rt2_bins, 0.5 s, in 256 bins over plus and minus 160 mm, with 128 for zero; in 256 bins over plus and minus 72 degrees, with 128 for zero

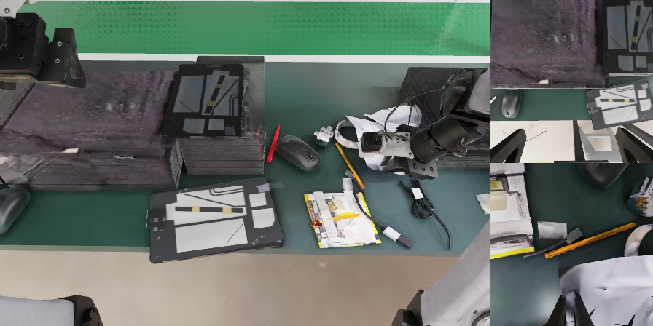R 354 -291 54, 26 31 -92, 97 -4 26, 9. L 272 272 325, 50 -2 -87, 0 -100 2, 92. Camera -76 -1 567, 65 1 -76, 2 -100 0

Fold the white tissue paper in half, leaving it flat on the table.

0 151 129 150 140 128 103 255 128 128 128 128 128 128 0
